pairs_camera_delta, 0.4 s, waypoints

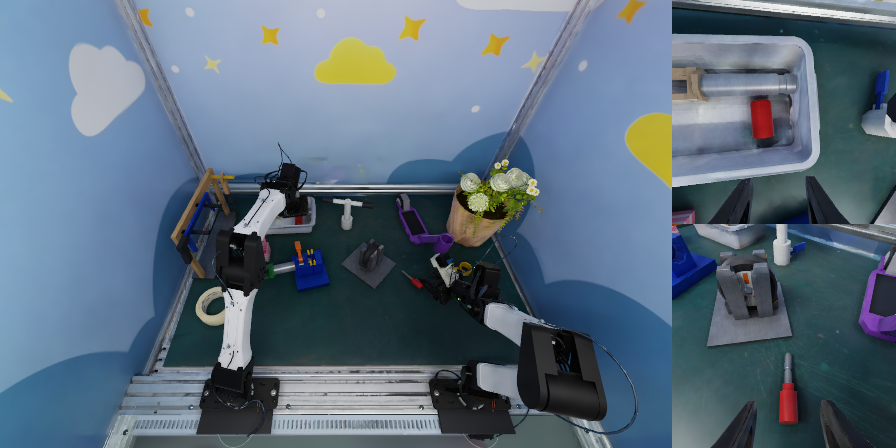R 293 168 886, -56 -20 81, 77 -48 41, 44. L -138 -45 1011, 9 19 98, 99 -11 -7, 40. Camera 870, 0 -65 -76

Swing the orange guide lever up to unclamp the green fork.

R: position x=+0 y=+0 z=+0 rotation rx=+0.1 ry=+0.0 rz=+0.0 grip=-1 | L: position x=+8 y=+84 z=-94 rotation rx=-8.7 ry=-10.5 rz=-4.4 grip=-1
